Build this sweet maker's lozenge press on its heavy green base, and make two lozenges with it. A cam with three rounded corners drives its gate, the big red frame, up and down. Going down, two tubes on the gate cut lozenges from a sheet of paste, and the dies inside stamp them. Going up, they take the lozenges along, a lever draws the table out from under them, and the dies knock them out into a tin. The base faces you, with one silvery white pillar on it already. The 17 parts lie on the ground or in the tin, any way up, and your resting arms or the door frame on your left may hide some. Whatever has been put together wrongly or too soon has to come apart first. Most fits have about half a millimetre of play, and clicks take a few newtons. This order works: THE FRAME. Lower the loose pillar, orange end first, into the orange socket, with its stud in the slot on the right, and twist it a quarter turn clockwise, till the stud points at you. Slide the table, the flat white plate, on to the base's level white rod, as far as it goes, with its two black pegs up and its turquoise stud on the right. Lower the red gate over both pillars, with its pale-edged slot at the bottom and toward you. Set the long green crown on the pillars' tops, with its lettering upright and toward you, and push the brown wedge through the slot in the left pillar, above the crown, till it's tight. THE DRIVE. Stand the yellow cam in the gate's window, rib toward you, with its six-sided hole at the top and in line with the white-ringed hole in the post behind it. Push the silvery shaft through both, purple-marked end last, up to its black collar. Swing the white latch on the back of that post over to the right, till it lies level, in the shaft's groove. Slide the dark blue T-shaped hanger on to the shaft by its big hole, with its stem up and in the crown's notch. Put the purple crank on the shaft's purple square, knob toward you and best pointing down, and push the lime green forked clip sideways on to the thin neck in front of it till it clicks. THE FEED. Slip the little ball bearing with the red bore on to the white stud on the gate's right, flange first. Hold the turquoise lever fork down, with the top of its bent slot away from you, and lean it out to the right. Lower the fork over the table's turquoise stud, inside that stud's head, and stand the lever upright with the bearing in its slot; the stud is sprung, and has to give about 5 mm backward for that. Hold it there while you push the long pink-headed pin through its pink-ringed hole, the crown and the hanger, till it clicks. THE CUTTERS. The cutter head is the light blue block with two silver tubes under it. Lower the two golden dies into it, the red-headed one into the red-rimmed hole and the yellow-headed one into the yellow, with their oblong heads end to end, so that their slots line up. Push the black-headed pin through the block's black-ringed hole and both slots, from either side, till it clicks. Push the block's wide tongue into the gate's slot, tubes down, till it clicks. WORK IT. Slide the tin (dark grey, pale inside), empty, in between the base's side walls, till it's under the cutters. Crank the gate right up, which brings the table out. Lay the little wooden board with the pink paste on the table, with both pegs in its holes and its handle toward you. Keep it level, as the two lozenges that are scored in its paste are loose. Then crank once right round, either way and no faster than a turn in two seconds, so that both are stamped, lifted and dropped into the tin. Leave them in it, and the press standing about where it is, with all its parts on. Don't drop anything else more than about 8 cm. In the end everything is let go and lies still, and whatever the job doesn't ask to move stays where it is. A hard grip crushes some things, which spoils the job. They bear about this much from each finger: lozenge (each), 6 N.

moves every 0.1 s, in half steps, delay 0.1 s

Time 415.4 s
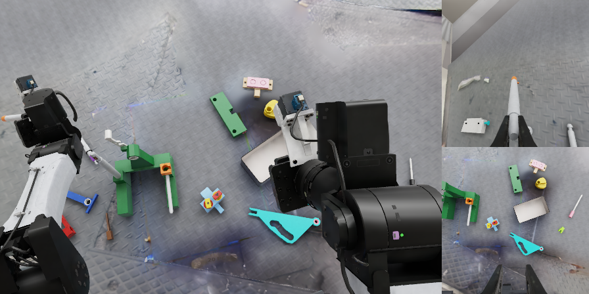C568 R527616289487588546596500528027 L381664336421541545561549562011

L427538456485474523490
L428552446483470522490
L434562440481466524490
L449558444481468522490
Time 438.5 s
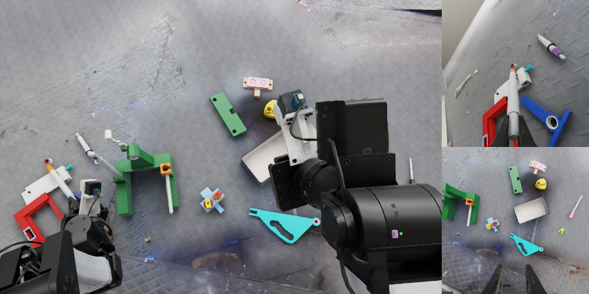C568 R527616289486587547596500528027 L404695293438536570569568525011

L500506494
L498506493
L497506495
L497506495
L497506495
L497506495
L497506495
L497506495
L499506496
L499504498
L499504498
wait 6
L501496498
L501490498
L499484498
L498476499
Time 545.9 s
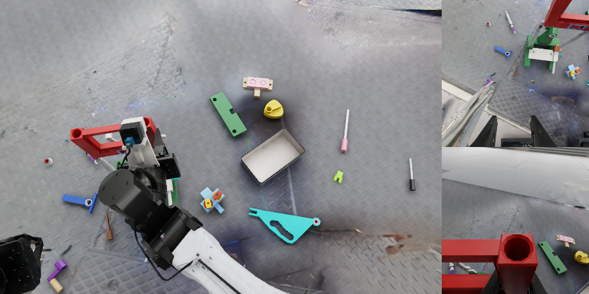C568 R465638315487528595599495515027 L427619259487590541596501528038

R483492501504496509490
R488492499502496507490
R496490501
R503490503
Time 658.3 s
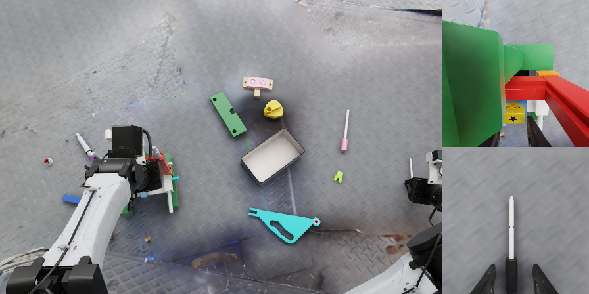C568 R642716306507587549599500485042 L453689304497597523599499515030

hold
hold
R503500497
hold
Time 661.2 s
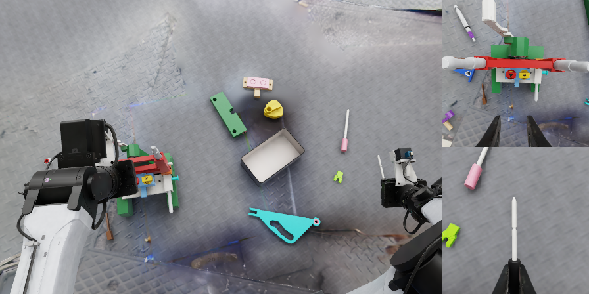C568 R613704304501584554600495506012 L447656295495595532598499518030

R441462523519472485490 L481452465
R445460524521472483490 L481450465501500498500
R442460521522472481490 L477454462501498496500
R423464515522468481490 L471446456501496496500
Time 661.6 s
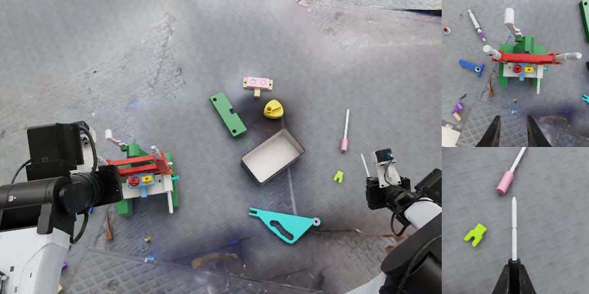C568 R603703305498582557598489518012 L443645290494594534598498520030

R440464520519472485490 L476458466
R441462523521472483490 L469458477502494499500
R438464520521470483490 L457464484501492496500
R421466515521468483490 L442462485501488496500
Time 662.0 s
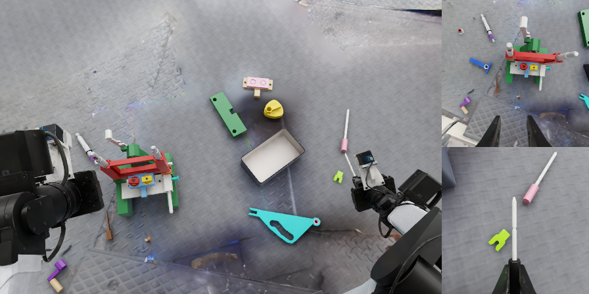C568 R593702306495579561594484529012 L438636285493592538597497525030

R414464517521464483490 L433480508503486497500
R416464518524464482490 L435506529501486496500
R416464518524464482490 L434534548498486493500
R414466517524466482490 L435556560496486493500
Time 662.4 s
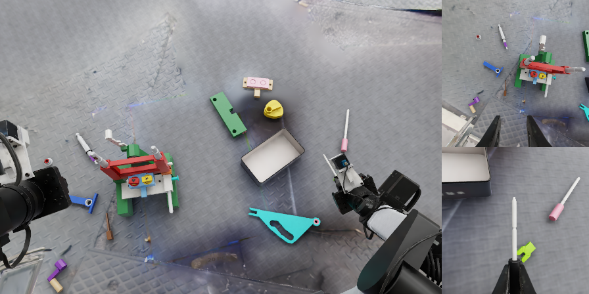C568 R580701306490577563588477542012 L427629285488590541594496534030

R414466517524466482490 L437562569500488494500
R416466516525466484490 L440560572504488495500
R444466515522474488490 L456544558505490497500
R444468513522474488490 L456548558507490498500
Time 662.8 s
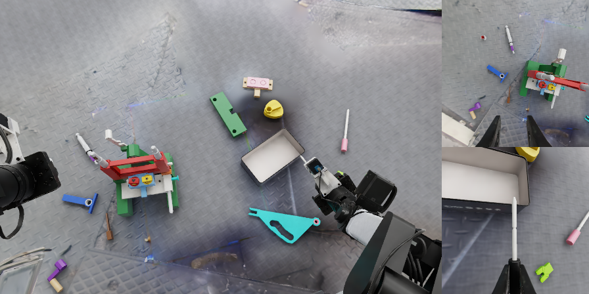C568 R567700307484574565579469554012 L418637293488592538592496540030

R436468513522472488490 L458556561507488496500
R416470509523468486490 L447570568507486496500
R435470509520474489490 L457564556504490495500
R439470510520476489490 L461568556504490495500
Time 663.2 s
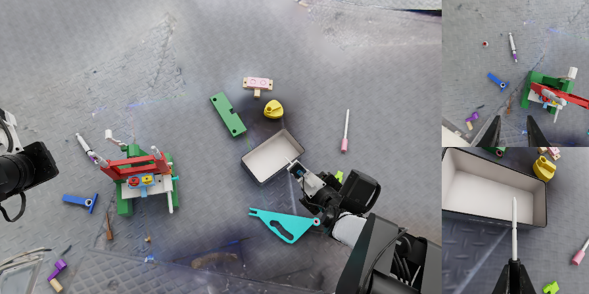C568 R557699307479571567570463562012 L413643299486591539590494544030

R437468511520474487490 L463568556507490498500
R421470509521470485490 L459578563507488496500
R438474507518476488490 L467570551505490497500
R446474507518480487490 L468582545504490495500
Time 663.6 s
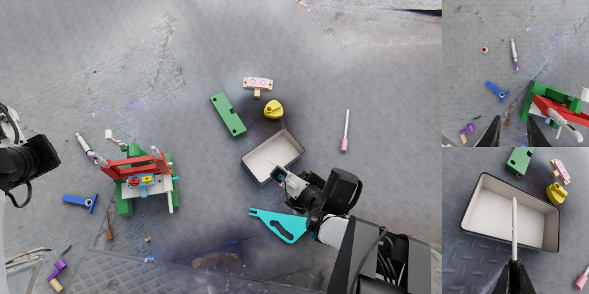C568 R546698308472569567559458568012 L409651306485590541588493547030

R442474506520480487490 L470584546503488497500
R427474506521474485490 L467600549504488495500
R445476505518480487490 L475592537502490494500
R450474509518482487490 L481600532500490494500
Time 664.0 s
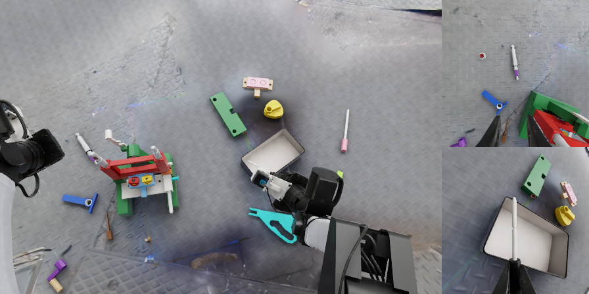C568 R535697308466567566549452573012 L405659312484589542586491550030

R446474507521480485490 L481602530501490496500
R427474506521474485490 L481614538503488497500
R447476504518480488490 L486602527499490496500
R449476504518482488490 L491606524500492494500
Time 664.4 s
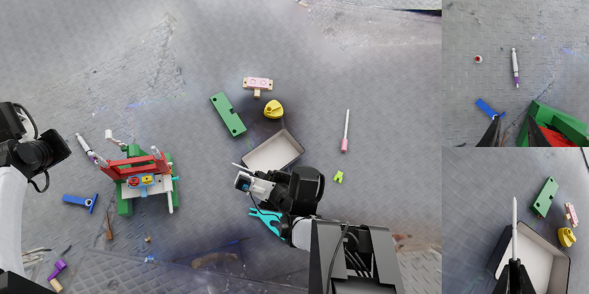C568 R525696309461566565537447576012 L403669317484589543584489553030

R445476505520480487490 L497606524501492496500
R428476504521476485490 L499618527503490497500
R447480504518482488490 L501604519499492496500
R446480506518482488490 L506606516499492496500
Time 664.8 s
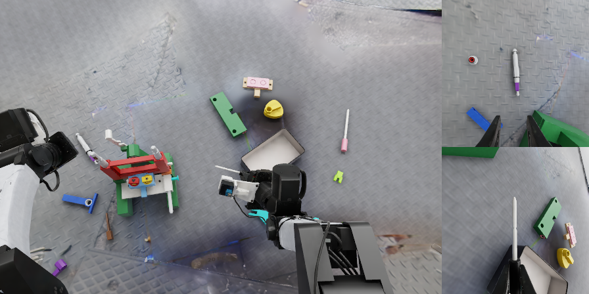C568 R513695309456564562523441577012 L402682320484589543581487557030

R440480508518480487490 L510602517501492496500
R429478509520476487490 L512606516503492497500
R418478512520472487490 L516616509501494496500
R421480513520474487490 L517616505499494496500
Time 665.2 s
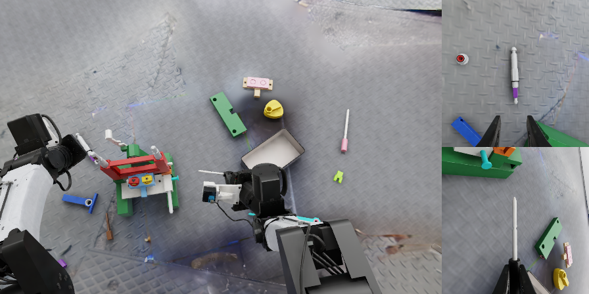C568 R504694308452564560512437577012 L403690322483588545580485558030

R426482512520476487490 L517604505501494496500
R426482510520476487490 L511578505501494498500
R435486509518478488490 L508558500
R443484509515480490490 L505546497
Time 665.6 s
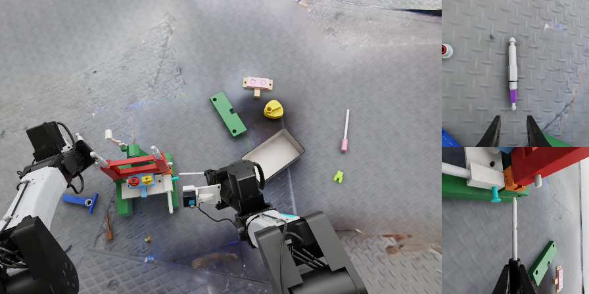C568 R491693309447563557497431573012 L405699323484587546579484560030

R455492506512488493490 L504544493
R466500501508494494490 L505546489
R471506498505498495490 L508548488495498496500
R483500501507500498490 L508544488495498496500
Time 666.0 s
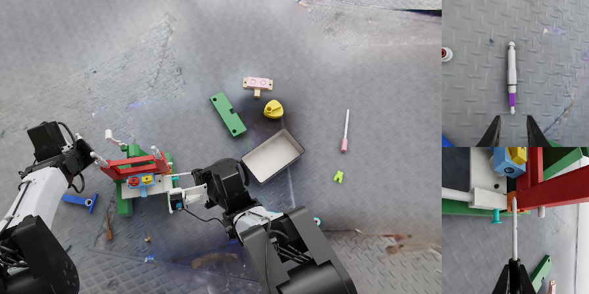C568 R483693309445563555489430570012 L405699324483587547578483560030

R483492508508502500490 L507534491
R485490510508504502490 L503514497
R479490509509502505490 L499498504
R479490509507502504490 L499492504
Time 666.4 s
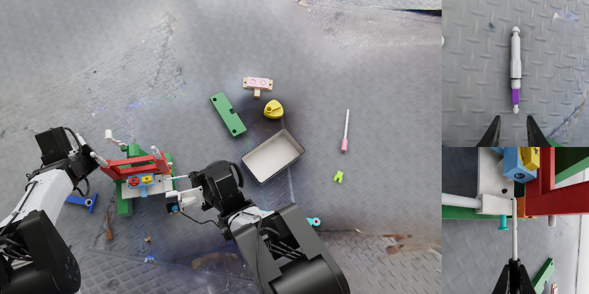C568 R481695308446564554487430570012 L406705322484588544577483561030

R479488509507502504490 L498494501
R481484509509504505490 L498496499
R487484509509504505490 L500496500
R493486509507504504490 L498496499
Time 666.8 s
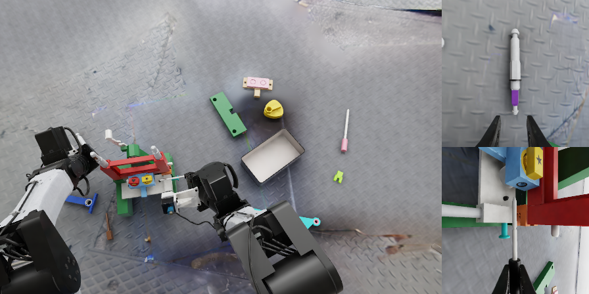C568 R479696308446564554487430570012 L406705323484588545577483561030

R495486509507504504490 L500496500
R495486509507502504490 L500496500
R496486507505502504490 L500496500
R496488505505502504490 L500496500
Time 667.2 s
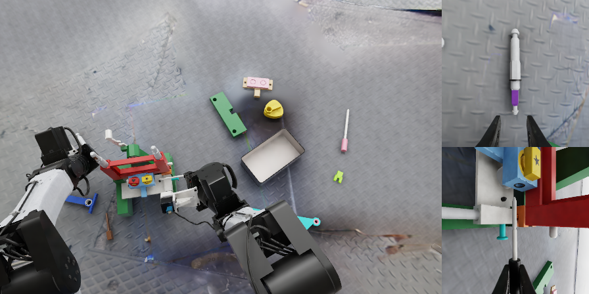C568 R478696308446563556488429569012 L406705323484588545577483561030

R497490503 L500496500
R498492501 L500496500
L500496500
hold
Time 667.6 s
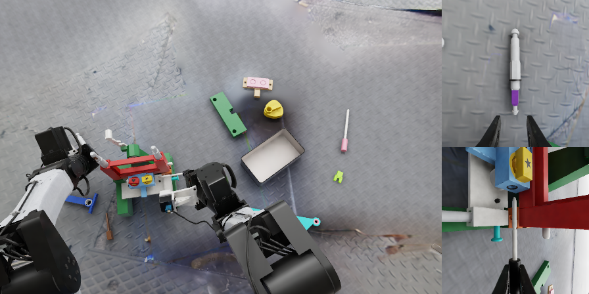C568 R478694309446561557489427568012 L406705323484588545577483561030

hold
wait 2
L500496500500500500506
R499500498 L500496500500502500506
R499500498501502498490
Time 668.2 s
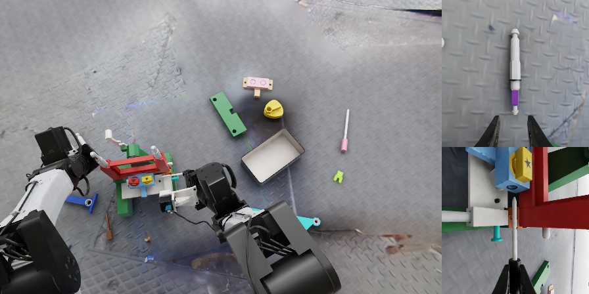C568 R478695309446561557489427568012 L406705323484588545577483561034

R496500499
R498500499499504498490
R498500499499506498490 L499496502
L499496502
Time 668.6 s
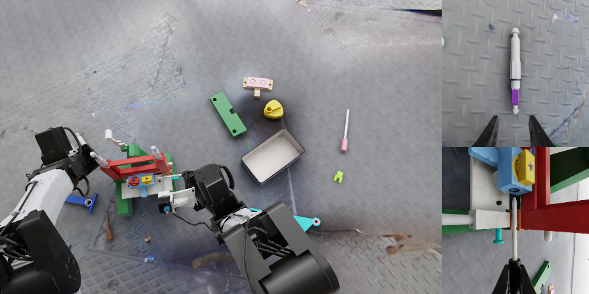C568 R477695309447562558489427568012 L406705323484588544577483561036

L499496502
R503500503 L499496502
R503498503 L499496502
L499496502
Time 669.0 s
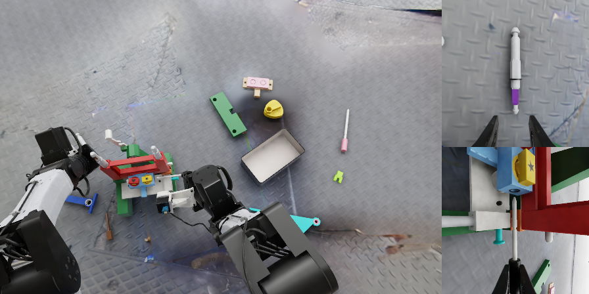C568 R477695308448562558490428568012 L406705322484588544577483561036

L499496502
L499496502
L499496502
R499498504 L499496502
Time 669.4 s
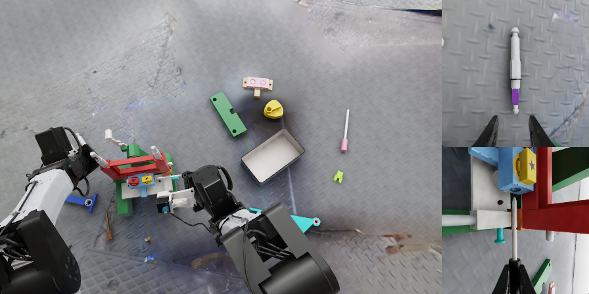C568 R477695308448563558490428569012 L406705322484588544578484561036

R499498504 L499496502
R499498504
R499498504
R497498503
hold
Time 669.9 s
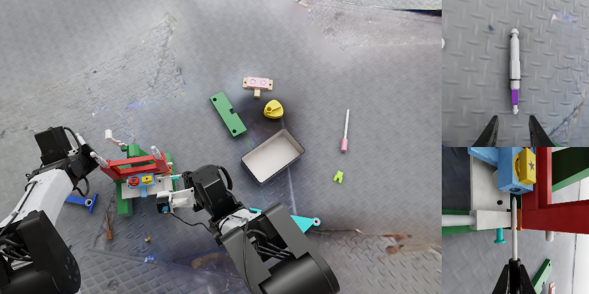C568 R477695308448563558490428569012 L406705323484588545578484561036

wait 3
R497502503
R496504505
R496504505
R499508502
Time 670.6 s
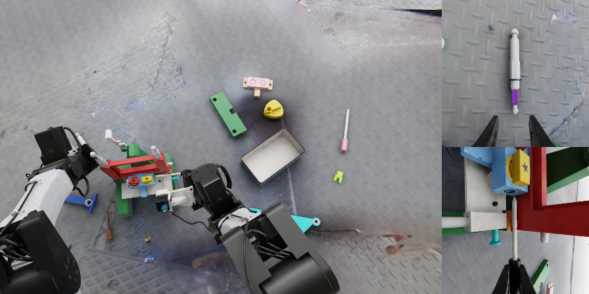C568 R476694309448562559490427568012 L406705323484588545578484561036

R501510498
R501512496
R501512496
R501512496
R501510498
R501506498
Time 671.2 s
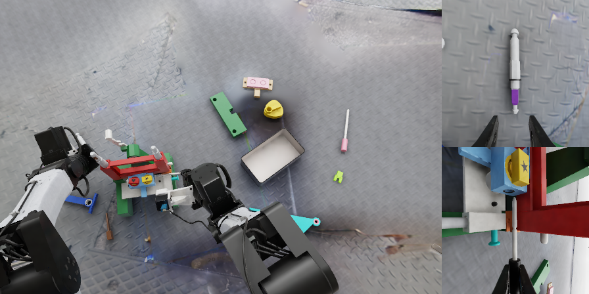C568 R476694310448562559490428568012 L406705323484588545578484561036

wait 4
R496500499
R496500501
R494500500
R492498500
R490498499
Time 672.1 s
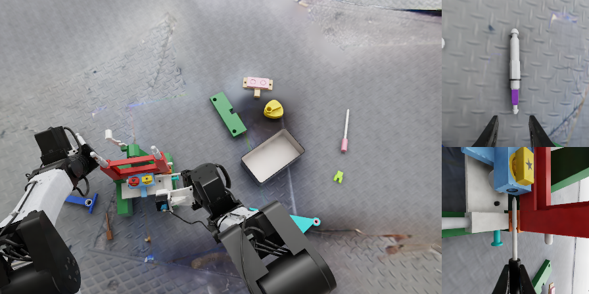C568 R476695309448563558490428569012 L406705323484588545578484561036

R490498497
R490498499
R490498499
R486498498
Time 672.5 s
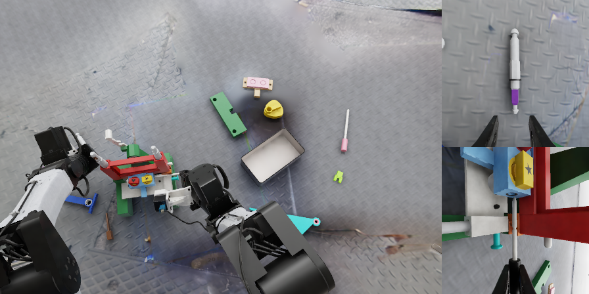C568 R475695309449563559490428569012 L406705323484588545578484561036

R485498496
R487496496
R487496496
R487496496
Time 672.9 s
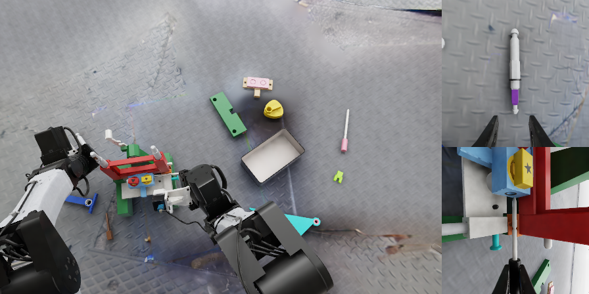C568 R475695310450563560491428568012 L406705323484588545578484561036

R487496494
R487496494501494502490
R487496494501494502490
R487496494501494502490
R487496494501494502490
R488496497
R488496497
R489496495
R488496497
R488496497
R488496497
R490496497
R490496497
R490496497
R490496497
R490496497
R495496496501494504490
R499496496501492504490
R504496495500490506490
R508494494500488508490
R514496494498490508490
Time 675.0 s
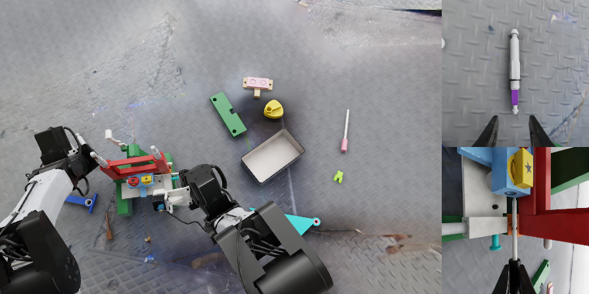C568 R475695310449563559490427568012 L406705323484588545578484561036

R519496493498492506490
R521498493499496504490
R520498495
R520500495
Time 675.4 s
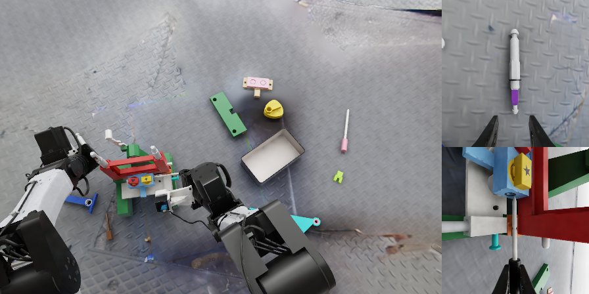C568 R475695310445561557489427568012 L406705323484588545578484561036

R518500495
R514500496
R512500495
R510500495
R510500495
R510500495
R510500495
R510500495
R510500495
R510500495
R509500496
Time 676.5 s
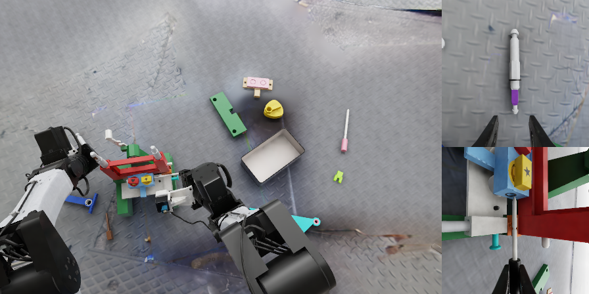C568 R475695309445561557489427567012 L406705323484588545578484561036

R509500496
R508500500
R508498502
R507500504
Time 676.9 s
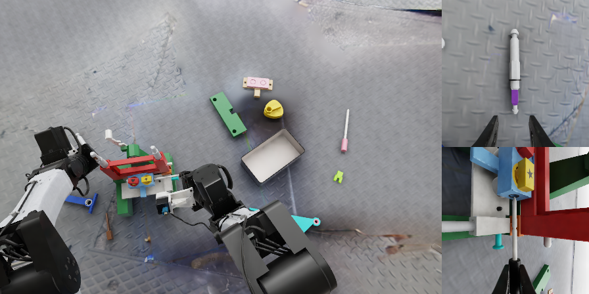C568 R475694308443561556488427568012 L406705323484588545578484561036

R512502508499506498490
R514504508499506498490
R512504508499506496490
R510506509501506496490
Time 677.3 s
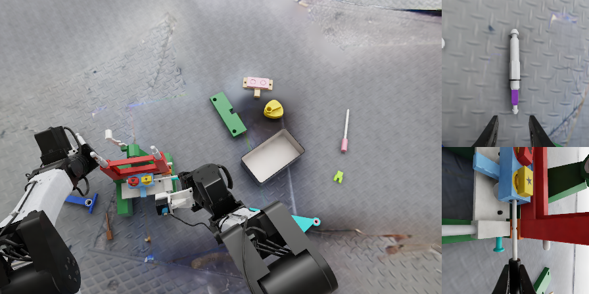C568 R474694308442561555488428568012 L406705323484588545578484561036

R507508512501508496490
R506508516502508494490
R505510520502510494490
R507510519502508494490
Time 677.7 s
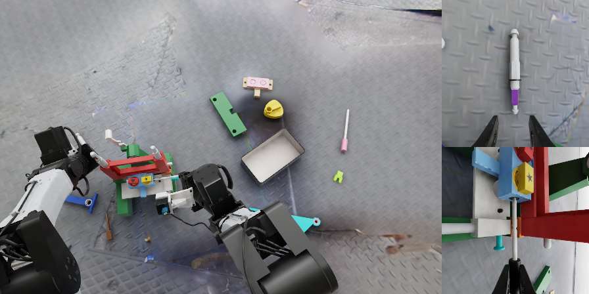C568 R475694308444561556489428568012 L406705323484588545578484561036

R506510516501506496490
R504510514501506496490
R504510514501506496490
R504510514501506496490
R504510514501506496490
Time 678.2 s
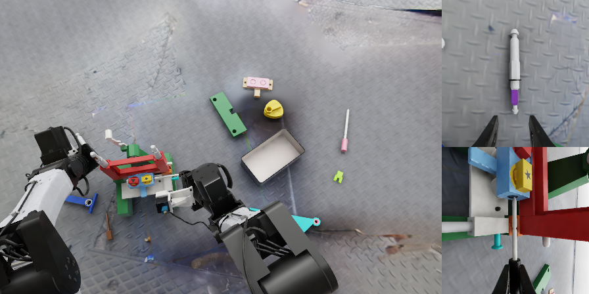C568 R475694309445561556489428568012 L406705323484588545578484561036

R503510511
R503510511
R503508511
R502506509
